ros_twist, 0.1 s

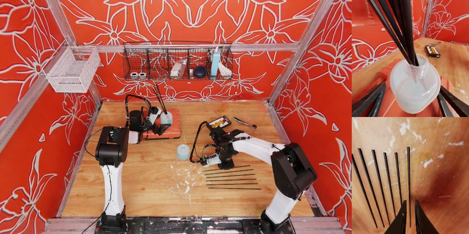R 265 -155 31, 0 -1 -100, 99 11 -1, 16. L 522 133 84, 53 -82 -21, -84 -55 4, 92. Camera -130 69 877, 65 0 -76, 0 -100 0

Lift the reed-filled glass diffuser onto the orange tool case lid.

right_twist: {linear: {x: 0.000, y: 0.000, z: 0.000}, angular: {x: 0.00, y: 0.00, z: 0.00}}
right_gripper: {position: 0.016}
left_twist: {linear: {x: -0.013, y: 0.034, z: -0.003}, angular: {x: 0.03, y: 0.04, z: 0.02}}
left_gripper: {position: 0.093}
